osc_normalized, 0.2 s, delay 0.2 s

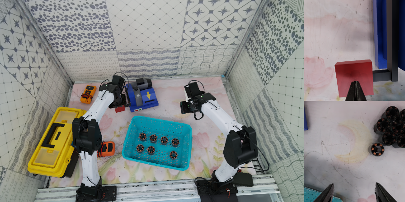R 397 -209 145, 41 1 -91, 7 -100 2, 63. L 467 199 116, 29 5 -96, 14 -99 -1, 2. Camera -108 22 995, 56 -2 -83, -6 -100 -1

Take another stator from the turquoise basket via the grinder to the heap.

[-0.149, 0.101, 0.028, -0.007, 0.003, 0.156, -0.34, 0.000, 0.000, 0.000, 0.000, 0.000, 0.000, 0.96]
